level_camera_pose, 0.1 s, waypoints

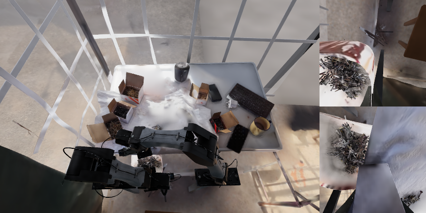R -83 860 240, 3 99 13, -26 -12 96, 44. L -45 943 114, 10 98 18, 13 16 -98, 3. Camera 906, -1 87 50, 100 1 0
R479715310503599513474488596044 L489736278510598518513516402003

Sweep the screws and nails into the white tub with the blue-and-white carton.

R482711321499599512477488596042 L489736279511598517512516402000
